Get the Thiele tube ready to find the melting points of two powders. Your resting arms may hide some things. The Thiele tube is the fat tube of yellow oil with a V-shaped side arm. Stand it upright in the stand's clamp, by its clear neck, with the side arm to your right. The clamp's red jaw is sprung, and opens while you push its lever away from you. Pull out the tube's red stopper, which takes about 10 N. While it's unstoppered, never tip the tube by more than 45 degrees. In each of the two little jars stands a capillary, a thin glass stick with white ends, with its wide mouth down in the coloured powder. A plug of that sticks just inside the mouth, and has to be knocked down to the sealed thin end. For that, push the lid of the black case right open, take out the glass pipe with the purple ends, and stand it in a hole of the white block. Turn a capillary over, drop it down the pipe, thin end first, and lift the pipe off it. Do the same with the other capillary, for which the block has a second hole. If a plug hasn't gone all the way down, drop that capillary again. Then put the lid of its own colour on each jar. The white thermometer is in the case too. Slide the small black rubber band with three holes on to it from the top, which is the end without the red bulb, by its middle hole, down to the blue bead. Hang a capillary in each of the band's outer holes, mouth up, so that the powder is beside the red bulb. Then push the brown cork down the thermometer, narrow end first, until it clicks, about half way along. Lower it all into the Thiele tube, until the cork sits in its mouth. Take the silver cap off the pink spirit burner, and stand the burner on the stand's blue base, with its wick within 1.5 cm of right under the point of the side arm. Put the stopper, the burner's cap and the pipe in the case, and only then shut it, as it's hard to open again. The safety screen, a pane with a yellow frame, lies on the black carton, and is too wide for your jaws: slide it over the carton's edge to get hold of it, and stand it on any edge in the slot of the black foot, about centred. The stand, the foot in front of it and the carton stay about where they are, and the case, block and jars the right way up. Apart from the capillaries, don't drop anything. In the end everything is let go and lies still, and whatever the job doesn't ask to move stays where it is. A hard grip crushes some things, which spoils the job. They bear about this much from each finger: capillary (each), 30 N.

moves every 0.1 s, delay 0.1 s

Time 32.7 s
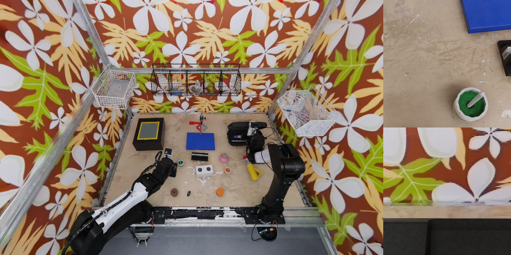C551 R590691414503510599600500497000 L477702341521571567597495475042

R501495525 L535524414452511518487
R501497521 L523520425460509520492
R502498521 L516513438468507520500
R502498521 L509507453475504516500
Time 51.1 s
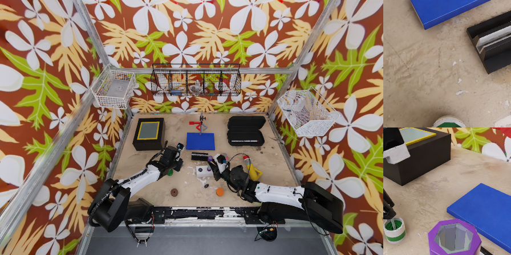C551 R520685345438521576577499563018 L481711355531576558587502451022

R500497500
R500497500
R500497500
R500497500
R500498500
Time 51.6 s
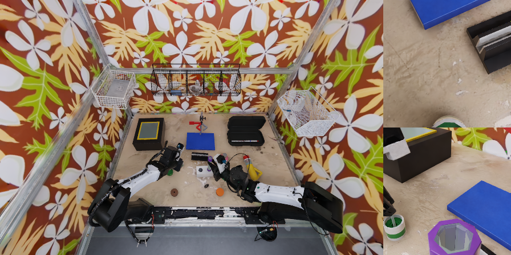C551 R520685345438521576577499563018 L481711355531576558587501451022

R500498500
R500498500
R500498500
R500498500
R500499500500500501522 L500500500499500501484
R500500500500500501522 L500500500499500501484
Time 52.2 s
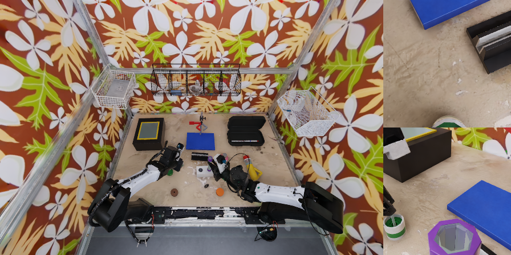C551 R520685345438522576577499563023 L481711355531576557587501451013

R500499500501500501517 L500500500500500500493
hold
R506496491
R514493482
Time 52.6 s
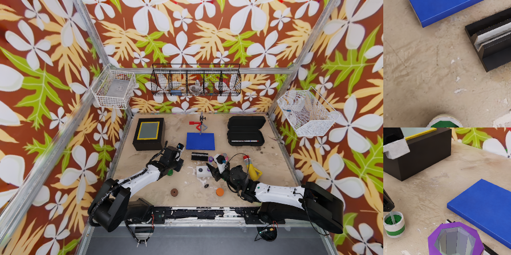C551 R521684344438521576577499564040 L481711355531576557587501451004

R518492478
R518496479
R512506488498502498500
R508514495496502496500
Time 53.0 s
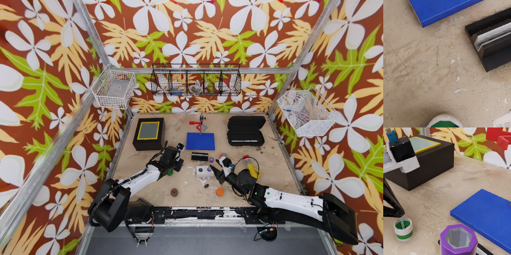C551 R525678338436516575576500565040 L481711355531576557587501451004

R505516499496502496500
R503512499497502498500
R503508500
R502505500
